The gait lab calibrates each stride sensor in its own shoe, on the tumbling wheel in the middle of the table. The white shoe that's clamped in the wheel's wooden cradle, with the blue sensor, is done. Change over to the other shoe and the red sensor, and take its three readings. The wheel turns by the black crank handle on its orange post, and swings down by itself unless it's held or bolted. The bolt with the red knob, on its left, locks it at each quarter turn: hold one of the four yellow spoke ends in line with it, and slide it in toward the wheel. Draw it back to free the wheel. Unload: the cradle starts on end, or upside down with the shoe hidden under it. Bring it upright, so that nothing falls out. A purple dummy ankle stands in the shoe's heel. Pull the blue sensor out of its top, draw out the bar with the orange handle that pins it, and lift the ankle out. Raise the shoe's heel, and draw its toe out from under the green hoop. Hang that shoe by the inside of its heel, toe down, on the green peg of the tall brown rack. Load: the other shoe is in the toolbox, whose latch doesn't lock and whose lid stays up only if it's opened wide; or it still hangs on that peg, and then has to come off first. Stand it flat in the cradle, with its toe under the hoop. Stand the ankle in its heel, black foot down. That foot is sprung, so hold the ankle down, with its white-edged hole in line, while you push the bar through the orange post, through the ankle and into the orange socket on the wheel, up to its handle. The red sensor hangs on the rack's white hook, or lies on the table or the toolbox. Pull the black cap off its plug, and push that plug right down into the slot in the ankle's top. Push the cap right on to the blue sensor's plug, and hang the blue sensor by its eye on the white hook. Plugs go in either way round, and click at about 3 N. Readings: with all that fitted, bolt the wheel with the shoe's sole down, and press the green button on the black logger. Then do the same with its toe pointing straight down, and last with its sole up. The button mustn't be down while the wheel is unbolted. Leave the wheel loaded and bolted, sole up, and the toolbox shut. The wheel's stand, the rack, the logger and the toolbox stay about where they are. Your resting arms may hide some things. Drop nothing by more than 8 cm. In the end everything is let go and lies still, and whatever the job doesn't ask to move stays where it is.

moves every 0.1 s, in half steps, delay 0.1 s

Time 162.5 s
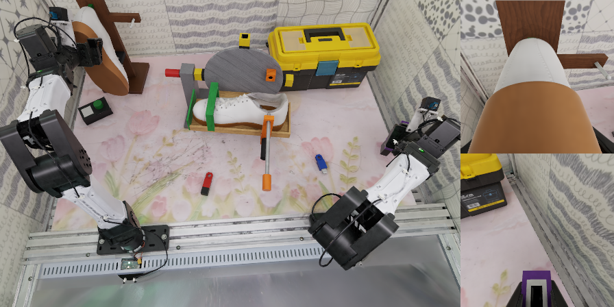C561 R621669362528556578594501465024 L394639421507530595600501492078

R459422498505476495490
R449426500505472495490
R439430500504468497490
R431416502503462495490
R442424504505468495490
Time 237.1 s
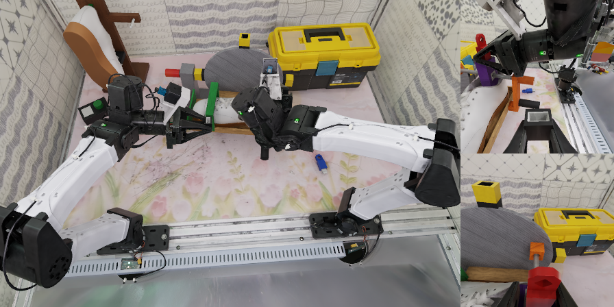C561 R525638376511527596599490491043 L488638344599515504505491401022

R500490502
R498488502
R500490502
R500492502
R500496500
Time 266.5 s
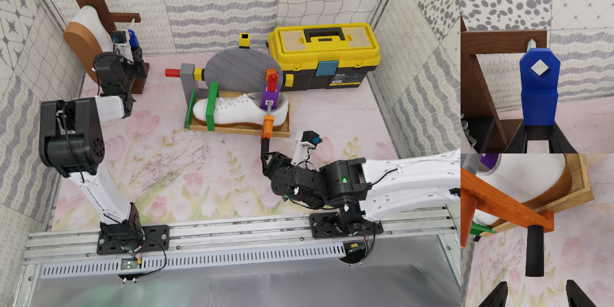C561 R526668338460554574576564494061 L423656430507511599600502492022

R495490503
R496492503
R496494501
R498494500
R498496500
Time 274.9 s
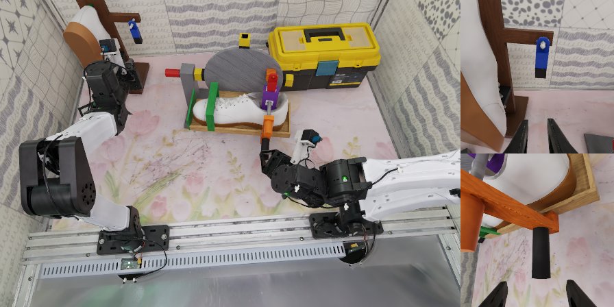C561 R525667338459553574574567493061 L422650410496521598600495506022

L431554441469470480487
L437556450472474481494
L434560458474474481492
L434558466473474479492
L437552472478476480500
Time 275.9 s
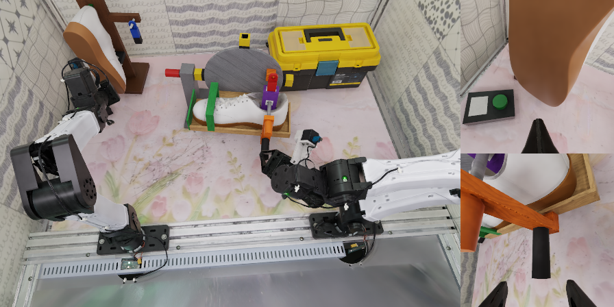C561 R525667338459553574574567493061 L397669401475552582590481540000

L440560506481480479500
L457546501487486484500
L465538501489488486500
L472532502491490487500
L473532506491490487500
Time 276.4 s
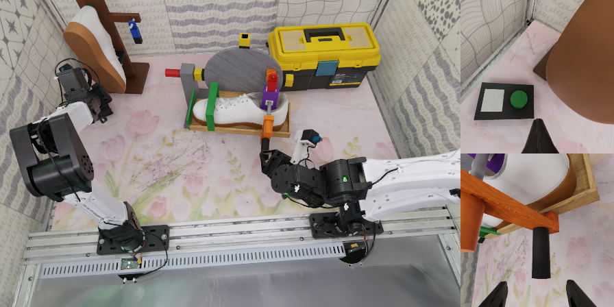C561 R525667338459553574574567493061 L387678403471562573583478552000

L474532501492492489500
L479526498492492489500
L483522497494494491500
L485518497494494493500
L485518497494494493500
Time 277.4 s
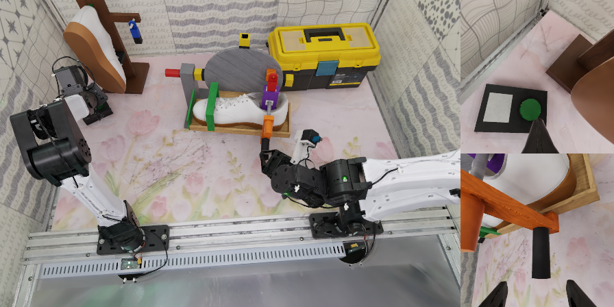C561 R525667338459553574574567493061 L381686405470568567578477559000

L496506493
L496506493
L496506493
L496506493
L499504496
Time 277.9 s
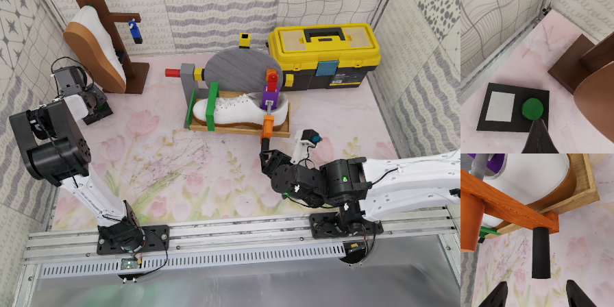C561 R525667338459553574574567493061 L380686405470569566577476560000

L502502498
hold
hold
hold
L495518513
L491536526
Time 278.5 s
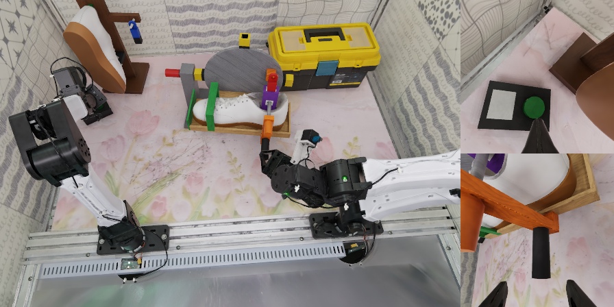C561 R525667338459553574574567493061 L380687404471570566576476560000

L488546531
L490542529
L493526518505500503500
L496518511505500503500
L502528500500500500500
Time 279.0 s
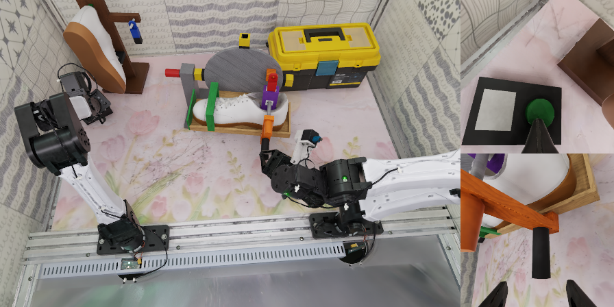C561 R525667338459553574574567493061 L379696407472572563576477561000

L507544486493500497500
L510554478489500496500
L513558473485500495500
L514566469482500493500
L516566466482500493500
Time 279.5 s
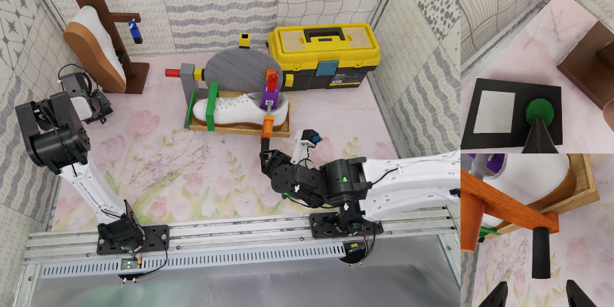C561 R525667338459553574574567493061 L379697408472571564576476560000

L517572464480500492500
L518576460476500491500
L519580455474500491500
L521586451473502489500
L522592449471502488500
L524594448469502488500
L524594446469500488500
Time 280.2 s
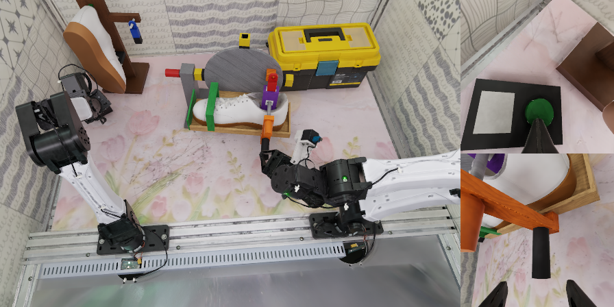C561 R525667338459553574574567493061 L379697408472571565576476560000

L524594446469500488500
L524594446469500488500
L524594446469500488500
L524594446469500488500
L524594446469500488500
L524594446469500488500
L524594446469500488500
L518566460476500493500
L513540473485500495500
L507516484491500498500
L502490498500500502500
L505452487
L511416475503500504500
L532398457505500493500
L550398443507500482500
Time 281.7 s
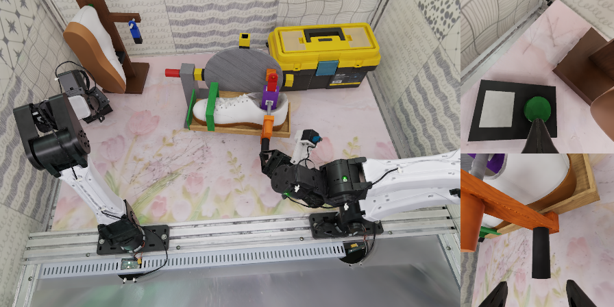C561 R525667338459553574574567493061 L379691407471570566576475560000

L570426443508498470514
L586460442504498460509
L582492451500500461506
L588496460500500459513
L593486467504498458514
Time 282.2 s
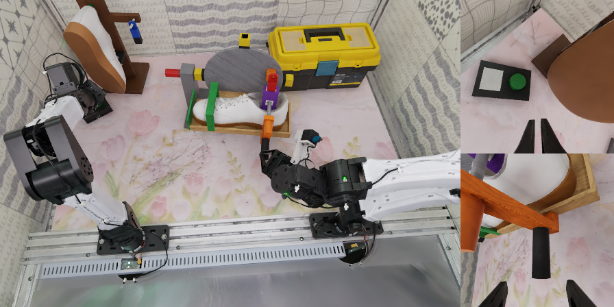C561 R525667338459553574574567493061 L388676400480568570570461559009

L586480472507498462508
L589474476508498462514
L589474478508496462514
L584480481507498464507
L589476484507498462514
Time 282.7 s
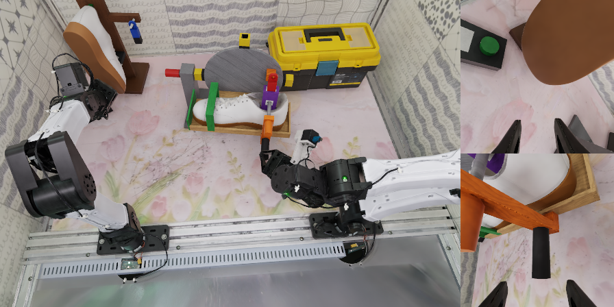C561 R525667338459553574574567493061 L405671396496568573557442557036

L589474486506496460514
L581478486505496464507
L585474489507496462512
L584474491506496460512
L576474493505496462506
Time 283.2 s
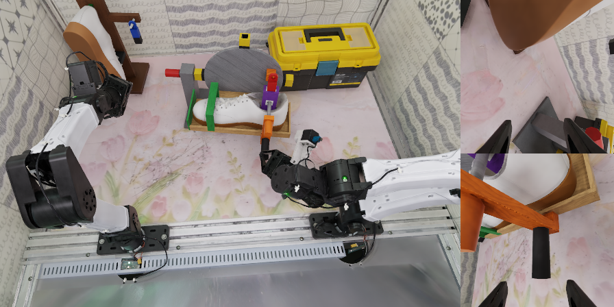C561 R525667338459553574574567493061 L420666396510564576542428555058

L577468499507496462505
L578462502508496460505
L572462504509496463500
L569454510511498463500
L562452512511496465500
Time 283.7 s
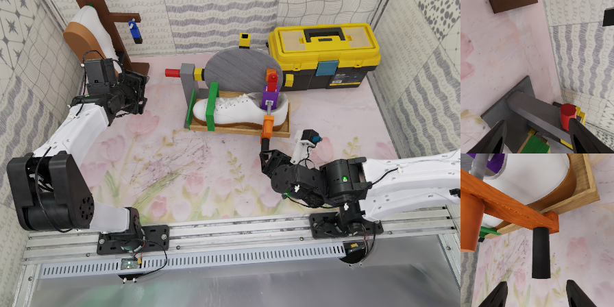C561 R525667338459553574574567493061 L435662396523560576523420556065

L558450515512498469500
L550450514513498473500
L537458521512498481500
L528468527512498487500
L522476530511500492500
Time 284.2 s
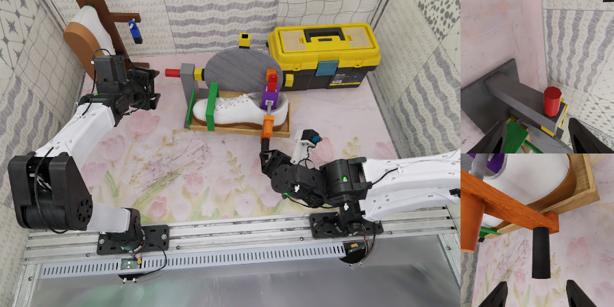C561 R525667338459553574574567493061 L444659397530556577509418556065

L518484527511500494500
L515486523509500496500
L517482523512500498500
L517484523510502498500
L515482523510500498500
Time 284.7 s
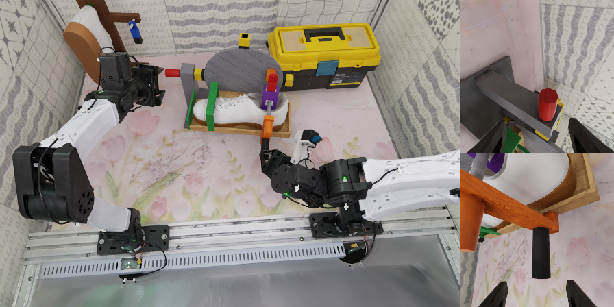C561 R525667338459553574574567493061 L447659401533554578505417555065

L510480518510500500500
L509478513510500500500
L504478511510500500500
L504480509510500500500
L504480509511500502500
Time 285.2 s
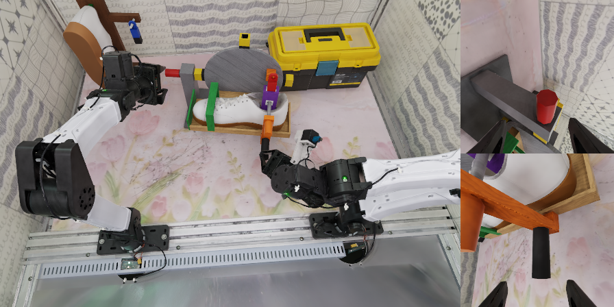C561 R525667338459553574574567493061 L448660402533553578505417555065

L504482509511500502500
L504484507508500500500
L501488504
L500494502
hold
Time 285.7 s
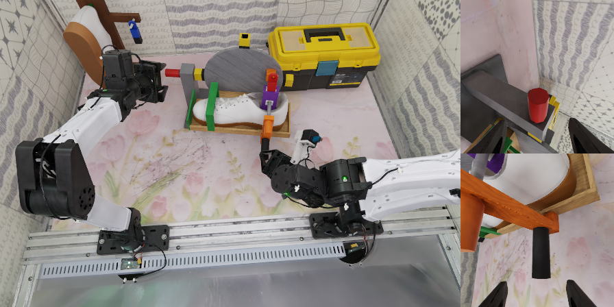C561 R525667338459553574574567493061 L449657404534550580505415552065

hold
hold
hold
hold
R498512511498502500495 L509512516500500502487
R494520520498502500495 L518520529500500500487
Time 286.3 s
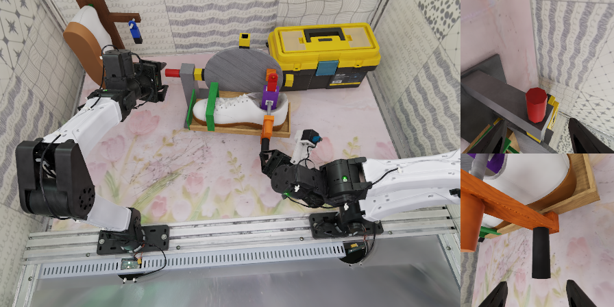C561 R525667339459553574574567493060 L449657404534550580505414551062

R493524518 L519522533498500500493
R489530515 L513524536
R486526511 L509516535
R486522513 L509512533
R487520509 L508512529
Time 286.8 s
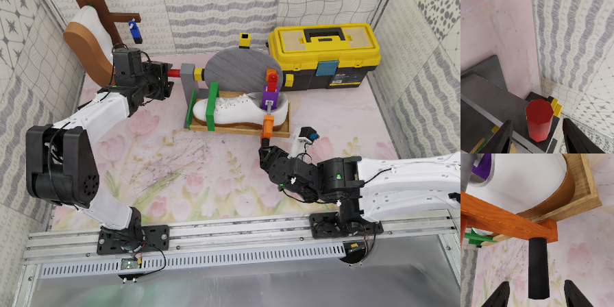C561 R525670343461553575573567490057 L453661409534551579506415552053

R491516504 L504510520
R491518504 L501506514
R491518506 L500504508
R492522510 L499504506
R490522510 L501504506
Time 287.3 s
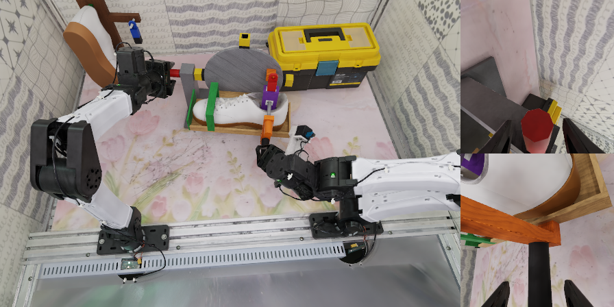C561 R523672345461553575574567491057 L453662412534550580505414551053

R489520508 L501506506
R492516502 L501506504
R496514499 L500504502
R497512496
R499512496
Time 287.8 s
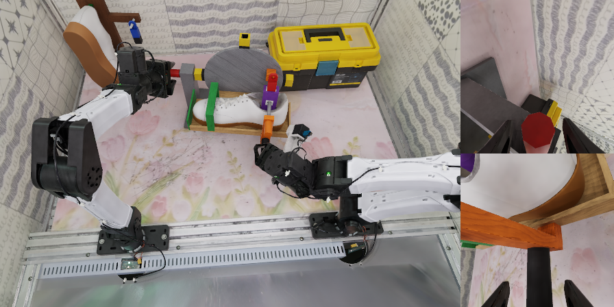C561 R522673347461553575574567491057 L453663412534550580505415552053

R499512496
R499512496
R500510498
R500506498
hold
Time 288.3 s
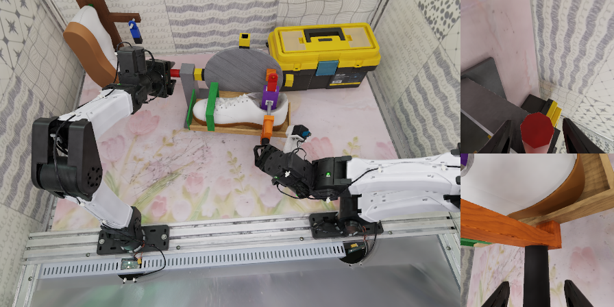C561 R522674346460554574574566492057 L453662412534550580505415552053

hold
R500502500500502500460 L500502500500500500460
R500500500500502500460 L500502500500500500460
R500500502500502500463 L500500500500500500467
R504502501500502500478 L500498500502500500475
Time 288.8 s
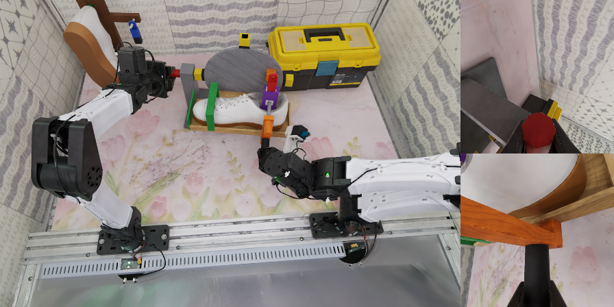C561 R521674346460554574574567492023 L453663412534551579505415552026

R504502501500502500479 L500500500502500500475
R504502501500502500479 L500500500502500500475
R502502502
R502502500
L486500503502498502490
L472500504502496502490
R504502501 L474500503
R504502501 L466500505502496502490
L458500506503494504490
L453500508503494504490
L462500506503494504490
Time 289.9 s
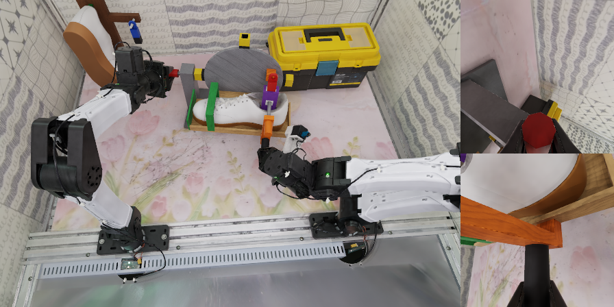C561 R521674346459554574574567492023 L452663412534551579505415552026

L462500506501492504490
R504500501 L462500506501492504490
R504500501 L458500506501492504490
R504500501 L455500507501490504490
L456500507501490506490
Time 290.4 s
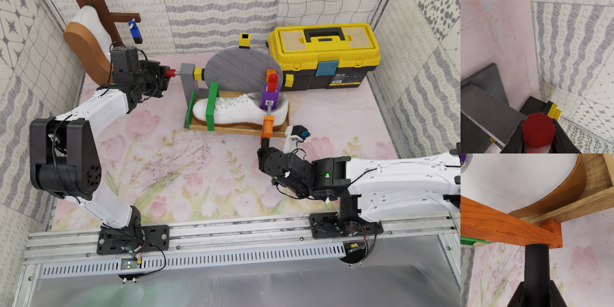C561 R521674346459554574574567492023 L449663413533550580505415552026

L463500508501490506490
L467500507501490504490
L467500507501490504490
L467500507501490506490
L467500507501490504490
L469500506501490504490
L469500506501490504490
L471500506501492504490
R510474500 L478500504501494504490
R520450498500504500490 L484500503500496502490
R520426498 L492500502500498502490
